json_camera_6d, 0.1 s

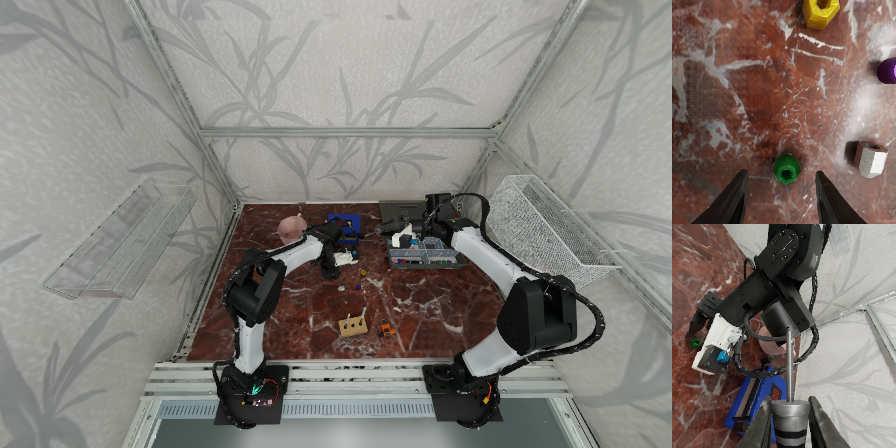R 141 21 683, -96 8 28, -16 -94 -29, 24. L -6 187 840, 25 56 79, 23 76 -61, 47. Camera 798, -1 -63 -77
{"right": {"position": [0.141, 0.021, 0.683], "rotation": [-0.246, 0.326, -0.913, -0.162, -0.942, -0.293], "gripper": 0.024}, "left": {"position": [-0.006, 0.187, 0.840], "rotation": [0.940, -0.335, -0.061, 0.231, 0.759, -0.608], "gripper": 0.047}}

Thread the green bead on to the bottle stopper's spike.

{"right": {"position": [0.141, 0.021, 0.683], "rotation": [-0.246, 0.325, -0.913, -0.162, -0.943, -0.292], "gripper": 0.000}, "left": {"position": [-0.008, 0.197, 0.846], "rotation": [0.943, -0.329, -0.050, 0.229, 0.751, -0.619], "gripper": 0.048}}
